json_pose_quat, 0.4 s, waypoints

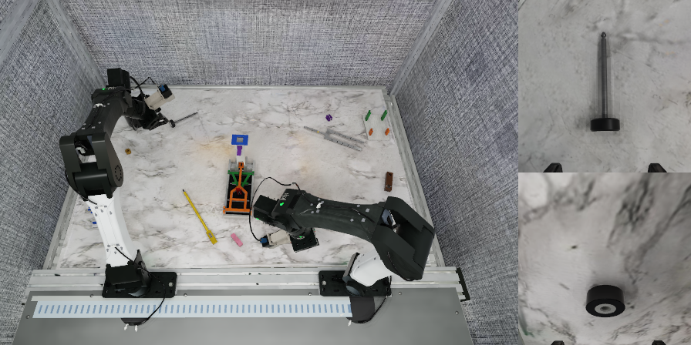R 125 -170 53, 8 -34 -94, 97 22 1, 50. L 538 299 94, 45 -40 -80, -81 -56 -18, 50. Camera -144 -15 923, 48 -2 -87, -1 -100 2
{"right": {"position": [0.125, -0.170, 0.053], "rotation": [0.140, 0.613, 0.770, -0.107], "gripper": 0.050}, "left": {"position": [0.538, 0.299, 0.094], "rotation": [0.068, 0.826, -0.466, 0.309], "gripper": 0.050}}

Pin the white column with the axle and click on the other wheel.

{"right": {"position": [0.125, -0.179, 0.034], "rotation": [0.141, 0.606, 0.775, -0.112], "gripper": 0.051}}
